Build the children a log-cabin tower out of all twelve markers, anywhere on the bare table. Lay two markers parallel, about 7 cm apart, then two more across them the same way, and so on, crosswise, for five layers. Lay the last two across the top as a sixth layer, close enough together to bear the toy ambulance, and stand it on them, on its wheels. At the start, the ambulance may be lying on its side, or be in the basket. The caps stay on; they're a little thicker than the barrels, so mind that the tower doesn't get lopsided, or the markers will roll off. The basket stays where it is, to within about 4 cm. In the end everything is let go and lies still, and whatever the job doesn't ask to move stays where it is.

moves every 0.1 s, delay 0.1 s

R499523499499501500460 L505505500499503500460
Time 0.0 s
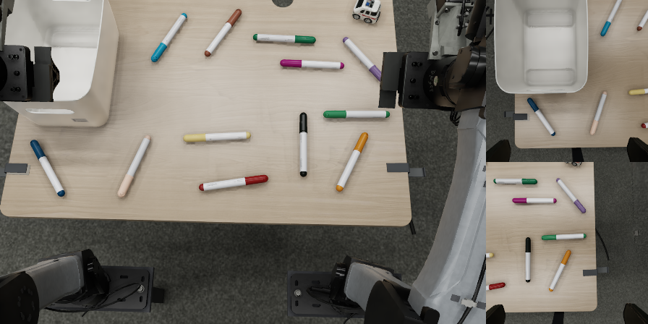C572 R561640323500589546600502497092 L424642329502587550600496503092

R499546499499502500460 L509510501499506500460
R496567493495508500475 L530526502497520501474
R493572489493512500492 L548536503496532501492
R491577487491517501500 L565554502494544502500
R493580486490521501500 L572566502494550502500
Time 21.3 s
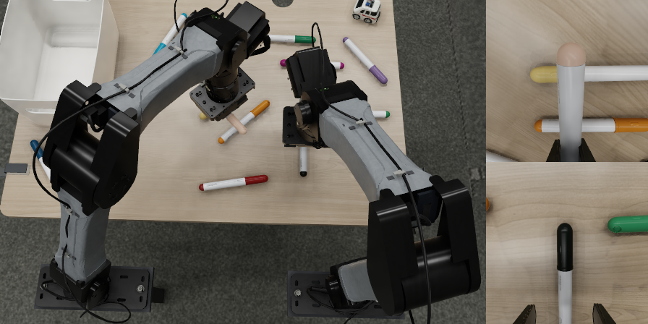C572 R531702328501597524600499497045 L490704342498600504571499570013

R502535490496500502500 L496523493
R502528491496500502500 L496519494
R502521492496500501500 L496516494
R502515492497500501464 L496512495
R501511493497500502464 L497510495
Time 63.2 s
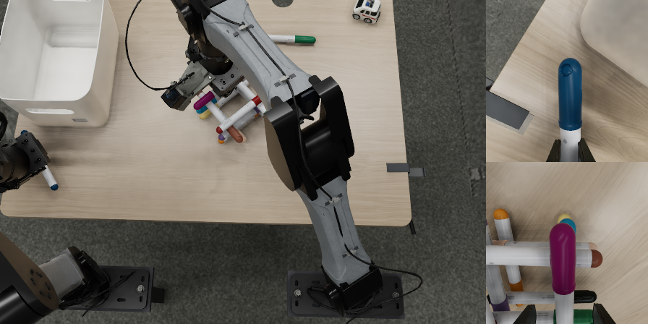C572 R488692353499600501433498574045 L400705320496589545581477554013

R524475520501514514500 L542455483500498503500
R540483534496522519500 L564445475497496503500
R554484549494528525500 L574451480497492504500
R554490553493530529500 L572462488499486505500
R550510550493529531500 L570481494497480504500
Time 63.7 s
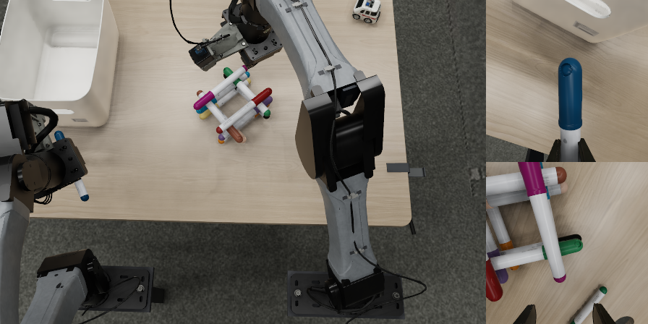C572 R504684366481598505453486587045 L428688311498590543588481544013

R546521548494528533500 L567490502497475504500
R542528546497526533500 L565491517498473504500
R540530545499525532500 L566491525499474503500
R526522530499519526500 L566492537500478502500
R513517514496513520500 L568491545500481501500
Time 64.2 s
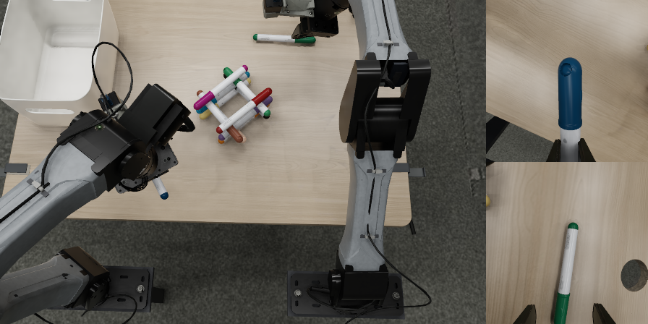C572 R528696388453586517494478597045 L461687313490595530583491554013

R500507503496507514500 L566494555498485502500
R494503499497503510500 L566496562497488502500
R495503497497502507500 L562497570497490501500
R496504496497501506500 L560499573496492500500
R497504497497501505500 L543500557498494499500
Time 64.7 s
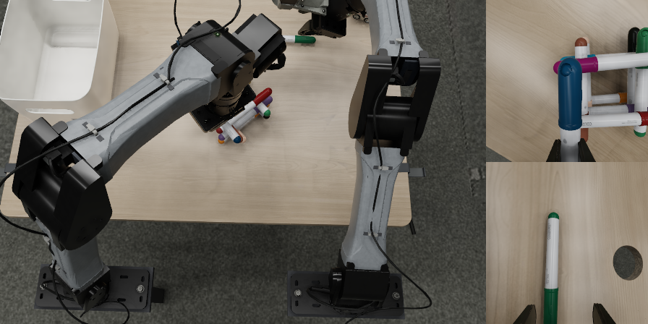C572 R531698391445581520504478598045 L489685337484596521575498566013

R497504497497501505500 L525503542500495499500
R498504497497501504500 L509500520500496500500
R498505497497501504500 L504500511501497500500
R498504497497501504500 L500502504
R498504497497502504500 L499504503500498502500
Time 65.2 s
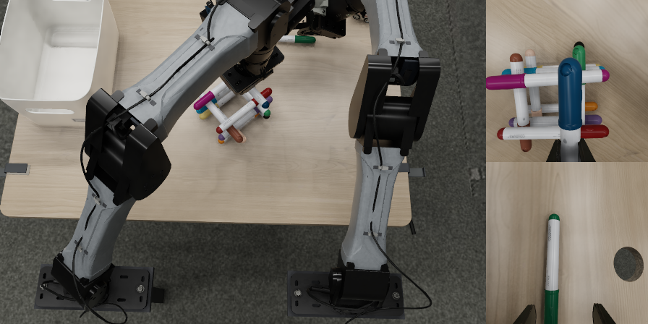C572 R531698391444581520504479598045 L498685350486597520573497568013

R499504497497502504500 L499504503500498503500
R499504497497502504500 L498504503500498503500
R499504497497501504500 L499504503500498503500
R498504497497501504500 L498505503500498503500
R498504497498501504500 L498505503500498502500
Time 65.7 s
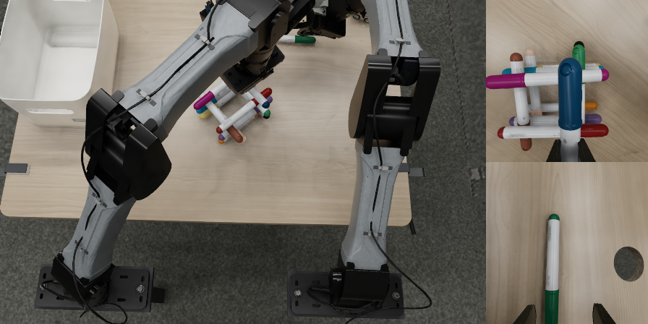C572 R531698391444581520504479598045 L498684350486597519573497568013

R498503498498501504500 L498505503500498503500
R498503497498501504500 L498505502499498503500
R498503497498501504500 L498505503500498503500
R498503497498501504500 L499506503500498502500
R498502497498501504500 L498506503500498502500
R498502497498501504500 L498506502499498503500
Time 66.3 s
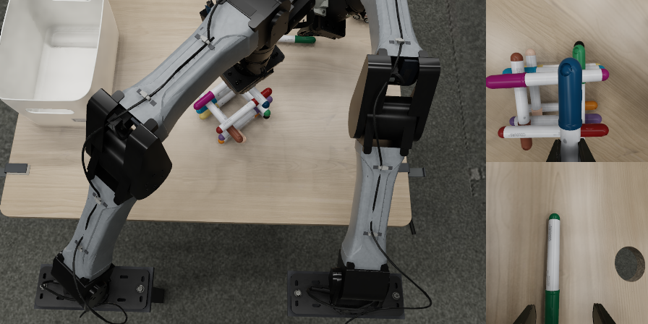C572 R531699391444581519504479598045 L498684350486597519573497568013

R498501498498501503500 L497506502499498503500
R499501498498501503500 L498506503500498502500
R499501498498501503500 L498506503500498503500
R499501498498501503500 L497506502500498503500
R499501498498501502500 L497506502500498503500
R499501498498501502500 L497506502499498503500
R499501498498501502500 L497506502499498503500
R499501498498501502500 L498506503500498503500
R499501498498501502500 L498506503500498503500
R499501499 L498506503500498503500
R493507499 L495510504500498503500
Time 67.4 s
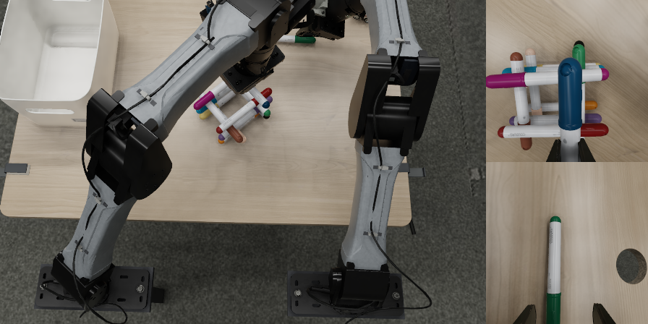C572 R530699390443580519505480598045 L498684350486597519573497568013

R486512499 L493514504500498503500
R483521497 L489521503499498503500
R479523495 L488522502500498503500
R481519495 L489517501
R486515496 L492510501
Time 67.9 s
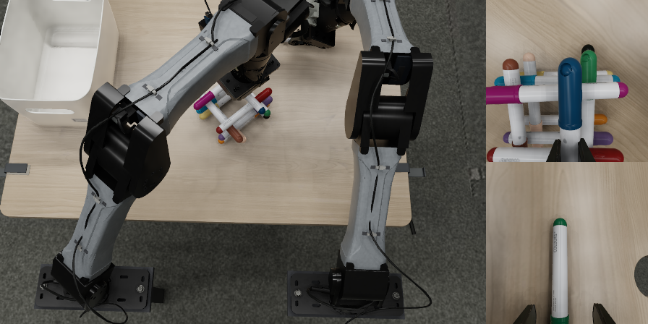C572 R526707390442579518506482598045 L496694351484597516572500569013

R493511499 L494502501
R496509500 L495504500
R497508500 L495504500
R497510498 L495504500
R498511497500500499464 L495504500500499502532
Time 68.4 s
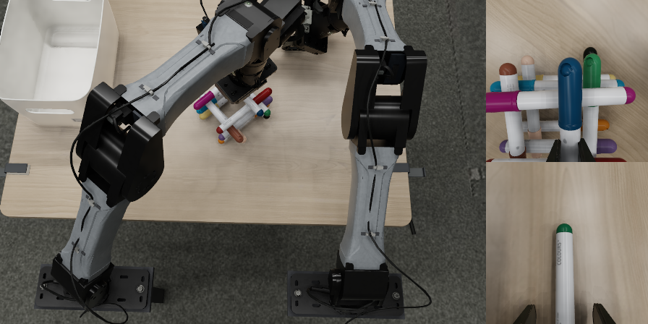C572 R524711390441578519506481598045 L496695351485597519572498569013

R499511496499500498464 L495504500500499502532
R500509496499500497483 L496502501500500502518
R501508497499500496500 L496499502
R501508497499500496500 L497492502502500500500
R501508497499500496500 L497485503504499499500
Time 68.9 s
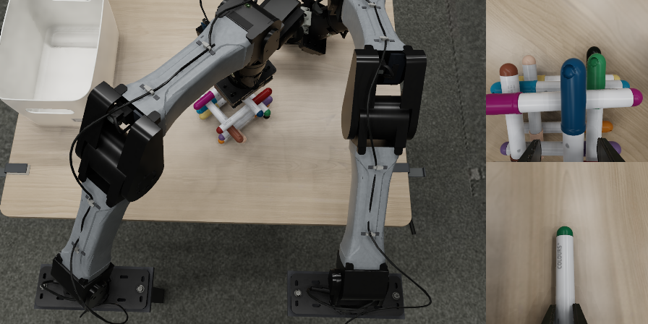C572 R523712390439577519507481598014 L495696350485597518572499569045

R501500499501500496505 L497473503506499497500
R501491501503500496500 L498461503509499495500
R501477503506500496500 L491462500508500495500
R501463505509500496500 L485469497506501497500
R498452501509502496500 L463483488502504501500
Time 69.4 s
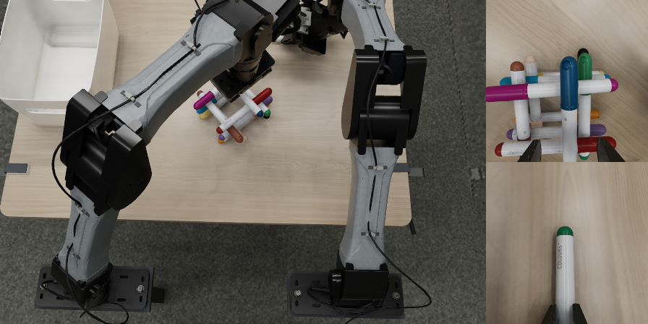C572 R523711390440578519507481598014 L495687350490597524572490569045

R494441498509504497500 L445493482499507503500
R481425480505513499500 L429497475497510505500
R471415464500521500500 L424496474497512505500
R462422448495529502500 L427498473497514505500
R459434444493535503500 L432501474497515505500
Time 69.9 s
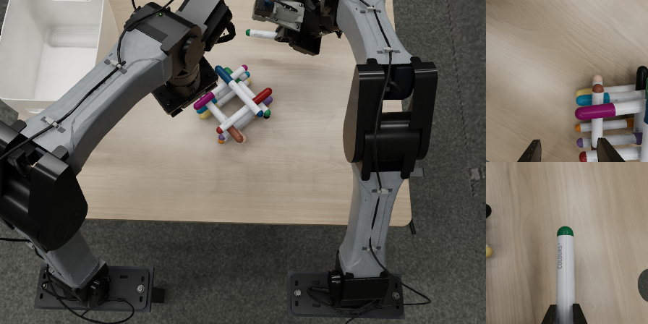C572 R517694380445579526517480596014 L469685341490597522576493565045

R462463439489539505500 L452503481497514505500
R465485439487542506500 L469502488498511504500
R470498442488542506500 L487501495499508503500
R473500446489541507500 L493501498500505502500
R484494464494534506500 L497499500500503501500
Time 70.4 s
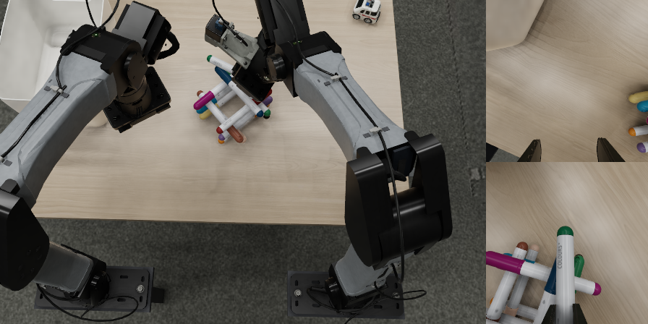C572 R498686351454582534554495584014 L454686334490597520583498555045

R494490481498527505500 L497499500
R502487498501518503500 L497498501
R505486503503512502500 L497498501
R504485504505507501500 L497498501
R502485503505504501500 L498498501
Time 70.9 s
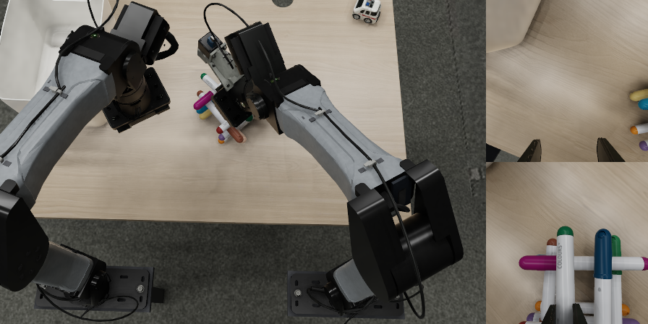C572 R494688342460583538573504568014 L454686334490598520585498553045

R501484503506502501500 L498498501
R501484503506501501500 L498498501
R501484503506501501500 L498498501
R501484503506501501500 L498498501
R501484503506501501500 L498498501
R501484503506501501500 L498498501
R501484503506501501500 L498498501
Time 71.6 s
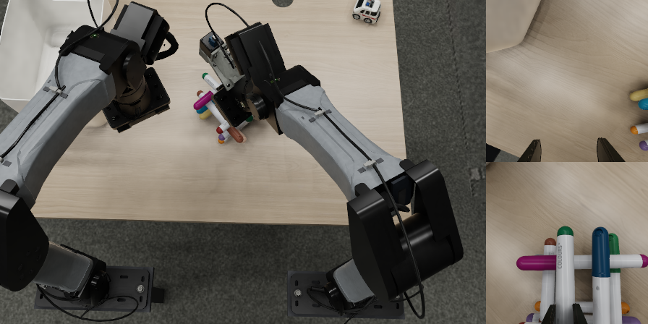C572 R494688342460583538574505567014 L454686334490598520585498553045

R501486502505501500500 L498498501
R500492501 L498498501
R500498500 L499498501
hold
hold
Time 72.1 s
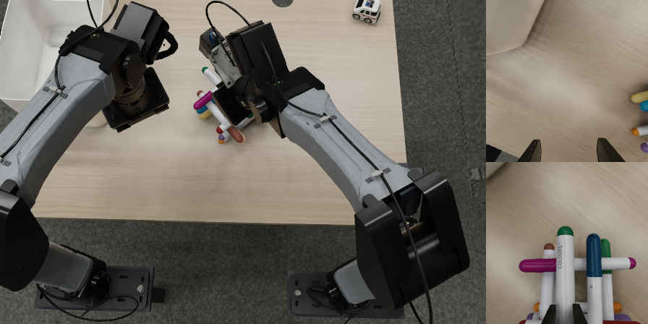C572 R494684342460581542575502567014 L453686334489597520585498553045

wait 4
L501498501
hold
hold
hold
R499503500 L496495498
R499507500 L493491494
R499513499 L477479482501502500500
R500518498 L464470471501504500500
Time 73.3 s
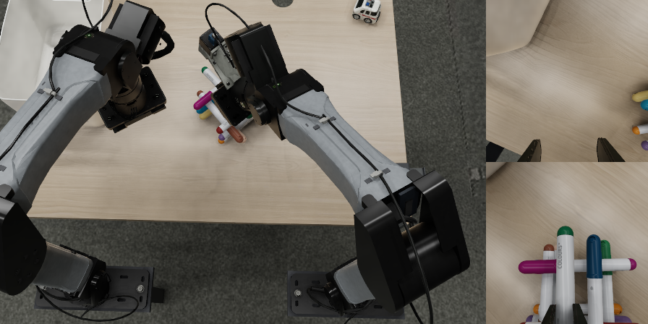C572 R494685343460581543575501567014 L451683333489597520584498554045

R500520498 L455475463501506500500
R500521498 L454489460499508500500
R500518499 L468505467495508500500
R500517499497500499500 L483512477494508500500
R501515499497500499500 L497514488494508499500
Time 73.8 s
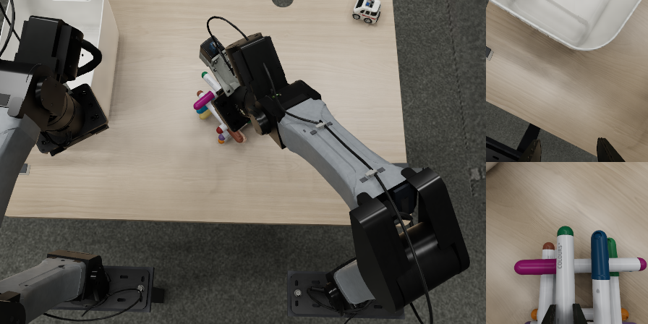C572 R494689342459579545575501567014 L433672320488596526584497553045

R501514499497500499500 L501514492494506499500
R501513499496500498514 L503512494495504498500
R500511500497500499511 L503512494495502498500
R500511500497500499506 L503512494495502498500
R500511500497500499500 L503512494495501498500
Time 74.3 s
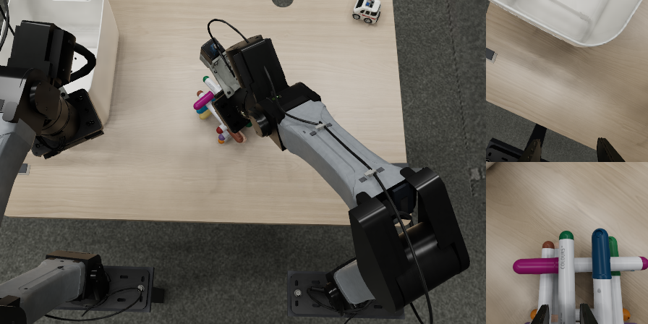C572 R494690342459579545575501567025 L432672319488596525587498550045

R500505500498500499500 L503512494495501498500
R500499501500500500500 L503512494495501498500
R500487501503500502500 L503512494495501498500
R500476501506500503500 L503512494495501498500
R500464500509500505540 L503512494495501498500
